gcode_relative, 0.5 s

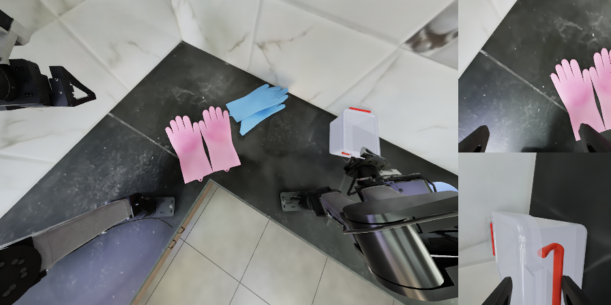R 170 -532 80, 77 -45 -44, -44 12 -89, 52. L 272 357 318, 47 0 -88, 3 -100 2, 92. Camera 55 5 566, 28 -3 -96, -4 -100 2

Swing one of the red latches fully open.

T1 G91 G1 X3.5 Y-2.8 Z0.7 A-1.7 B-5.4 C-0.6 S49.2
